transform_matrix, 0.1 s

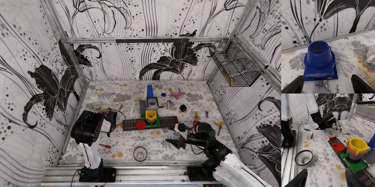R 162 -96 195, 33 90 -28, 94 -34 0, 66. L 328 403 48, 40 86 -33, 91 -41 4, 81. Camera -129 58 897, 64 0 -77, -1 -100 -1
right matrix: 0.097 0.940 0.328 0.162 0.265 -0.342 0.902 -0.096 0.959 -0.001 -0.282 0.195; gripper: 0.066
left matrix: 0.104 0.911 0.399 0.328 0.316 -0.410 0.855 0.403 0.943 0.038 -0.331 0.048; gripper: 0.081

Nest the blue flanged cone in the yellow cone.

right matrix: 0.099 0.940 0.327 0.162 0.266 -0.342 0.901 -0.095 0.959 -0.002 -0.284 0.195; gripper: 0.067
left matrix: 0.098 0.932 0.349 0.316 0.244 -0.362 0.900 0.415 0.965 -0.003 -0.263 0.047; gripper: 0.082
